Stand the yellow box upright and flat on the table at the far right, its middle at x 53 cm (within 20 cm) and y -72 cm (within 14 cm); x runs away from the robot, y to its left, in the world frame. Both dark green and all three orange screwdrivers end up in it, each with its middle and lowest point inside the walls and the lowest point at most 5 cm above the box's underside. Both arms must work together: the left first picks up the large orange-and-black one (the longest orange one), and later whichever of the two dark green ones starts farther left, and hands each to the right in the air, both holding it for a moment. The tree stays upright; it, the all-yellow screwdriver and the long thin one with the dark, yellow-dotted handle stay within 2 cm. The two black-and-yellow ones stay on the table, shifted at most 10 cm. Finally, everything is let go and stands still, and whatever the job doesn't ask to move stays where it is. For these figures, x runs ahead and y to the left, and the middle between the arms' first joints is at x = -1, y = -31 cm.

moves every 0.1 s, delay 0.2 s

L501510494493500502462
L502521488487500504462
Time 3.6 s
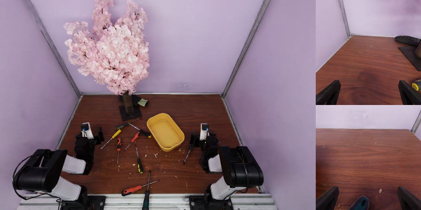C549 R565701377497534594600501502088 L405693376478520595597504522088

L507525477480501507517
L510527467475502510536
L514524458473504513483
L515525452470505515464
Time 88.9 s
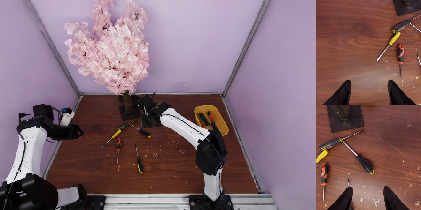C549 R487679374482589542598512516046 L399672355516590541598483499055

R429546482502507504500
R429549482502506504500
R436547484502505503500
R442543487503504503500
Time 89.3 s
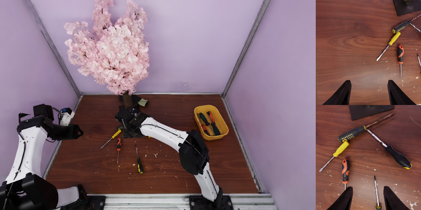C549 R464689364478589540597517514046 L399672355516590541598483499055

R459534492503504501500
R471527497504503500500
R484520502504503499500
R493516506504503498500
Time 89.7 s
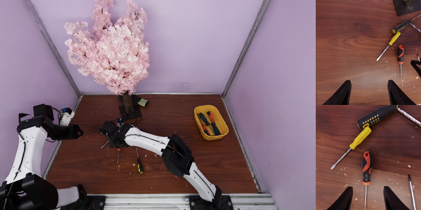C549 R447699357475589539597521513046 L399672355516590541598483499055

R497516506504502497500
R497516506504502497500
R497517506503501497500
R497517505503501497500
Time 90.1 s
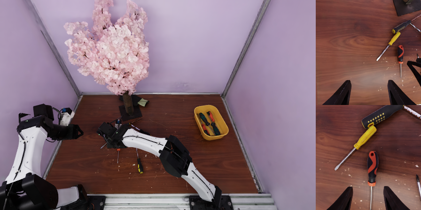C549 R445699357474588539597523512046 L399672355516590541598483499055

R498516504503501497500
R499510502
R499503500
hold
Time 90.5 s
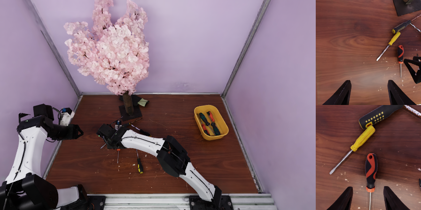C549 R444703358477588542597520512046 L399672355516590541598483499055

hold
R502501500
R502501499
R502501499
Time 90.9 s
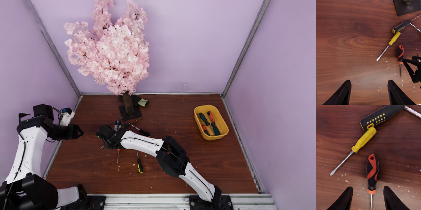C549 R443703358477587543597520512046 L399672355516590541598483499055

R502501499
R502501499
R502501499
R502501499
R502501499
R502501499
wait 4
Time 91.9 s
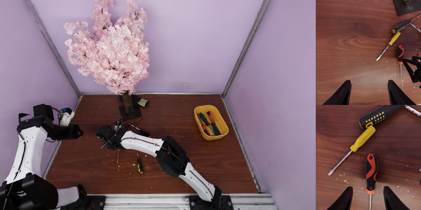C549 R444704358477587543597520512046 L399672355516590541598483499055

hold
R500503502499499499500
R500507504498498498500
R499516509497498496500
R496523512496497495500
R495528514496497495500
R498529514496498494500
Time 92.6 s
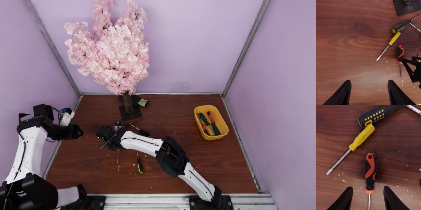C549 R444705358478588542598518512046 L399672355516590541598483499055

R498524511496498495500
R495518510497498497500
R496513507498498498488
R496510506499498499488
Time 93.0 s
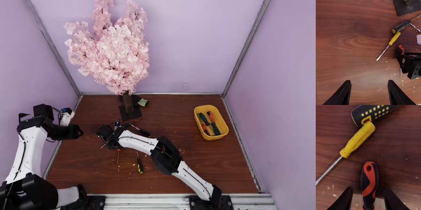C549 R443713362483591539598513512046 L399672355516590541598483499055

R498507505499499499493
R498505505
R498504504
R499505504
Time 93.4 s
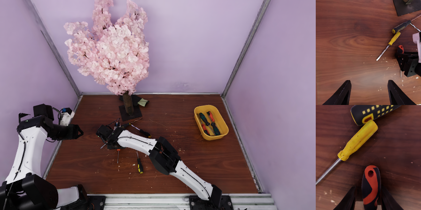C549 R442715363484591538598512512035 L399672355516590541598483499055

R499505504
R500505503
R500504502
R500502501
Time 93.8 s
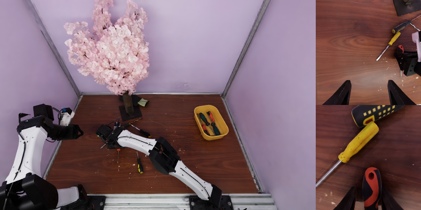C549 R441715363484591538598512512035 L399672355516590541598483499055

R500502500
R500502500
R500502499
R500502499
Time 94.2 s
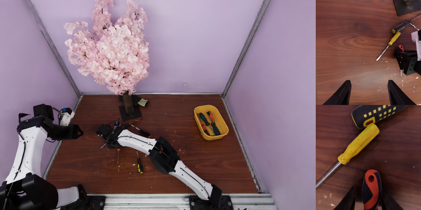C549 R441716364483591538598513513035 L399672355516590541598483499055

R500502499
R500502499
R500502499
hold
R500502499
R500502499
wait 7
R500502500500500500465
R501502500500500500465
R501501500500500500477
R501501500500500500477
R500501500500500500477
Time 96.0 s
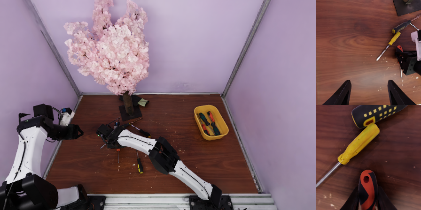C549 R441716364483591538598512513024 L399672355516590541598483499055

R499496500501500502490
R498490501502500503490
R500478501503499505490
R502465501504499507490
R513450503504498507490
R524434506504497507490
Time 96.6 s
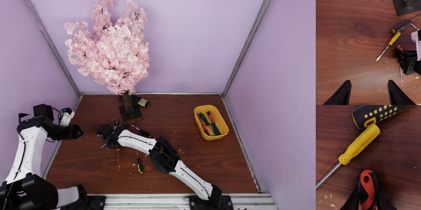C549 R441716364482591538598514513024 L399672355516590541598483499055

R540421514504496507490
R551411521505496508490
R560413524505496507490
R564420523504495506490
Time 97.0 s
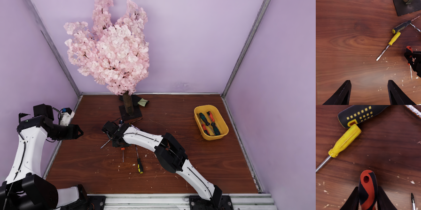C549 R454705365482592535598514514024 L399672355516590541598483499055

R567436520503494504490
R570448517502493503490
R575461516502492502490
R577467516502492502490
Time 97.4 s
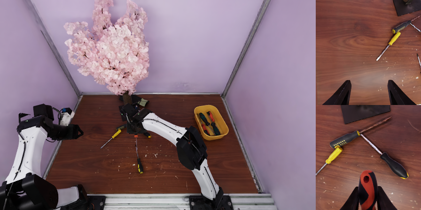C549 R475689374479591535598517514024 L399672355516590541598483499055

R578472516502491502490
R578474516503491502490
R577475515503491501490
R577476514503491501490
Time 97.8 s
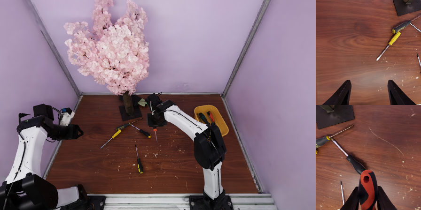C549 R503687382479593530598517514024 L399672355516590541598483499055

R575477515504490501490
R575480514504490501490
R575485514504490500490
R573489515505491500490
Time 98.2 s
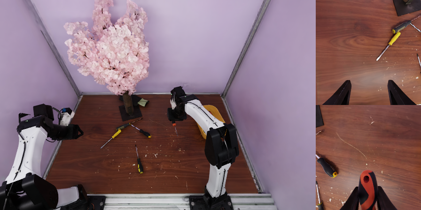C549 R527686389480594528598517514024 L399672355516590541598483499055

R570497518505491500490
R569505521504492500490
R561509520503493500490
R555507518503494500490
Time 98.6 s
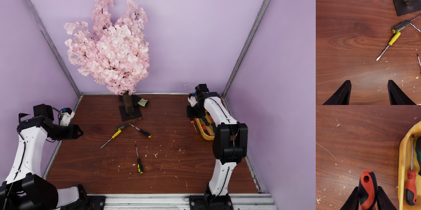C549 R554689395480594527598517514024 L399672355516590541598483499055

R538498514504495500490
R525491511505496500490
R508485507506495500490
R500483505505496501490
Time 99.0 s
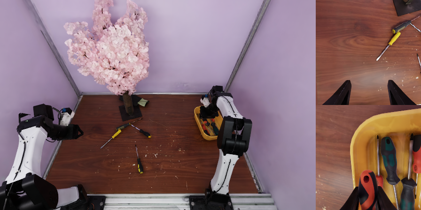C549 R573697400480595524598517513024 L399672355516590541598483499055

R498483503505496501490
R498483503505497501490
R497484503505497501490
R497484502505498501490
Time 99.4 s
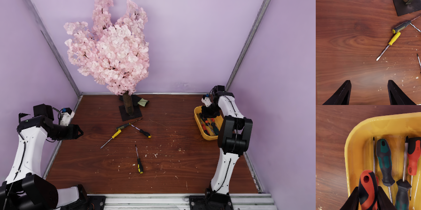C549 R575697401480595524597517515024 L399672355516590541598483499055

R498485502504498500490
R499485502504499500490
R500486502504500500490
R500488501503500500490
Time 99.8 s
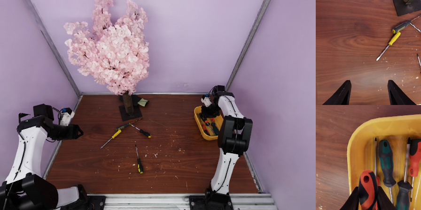C549 R574696401478595525597518517024 L399672355516590541598483499055

R500490501
R500495500
hold
hold
